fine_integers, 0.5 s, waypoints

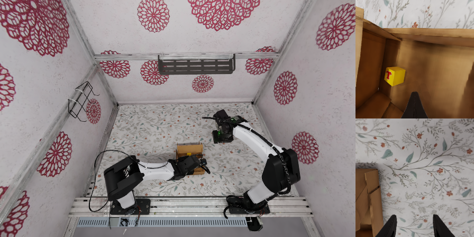R 317 -187 136, 24 1 -97, 7 -100 1, 48. L 228 -10 46, 60 -28 -75, -80 -23 -55, 0. Camera -126 41 891, 63 1 -78, -1 -100 -2
31748,-18714,13648,-31133,-1120,-3848,4837,22831,-1026,4612,-20937,18214,-10059,0

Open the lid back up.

32072,-18804,13282,-31142,-1014,-3804,4952,23663,-2342,6848,-21406,17607,-11248,0
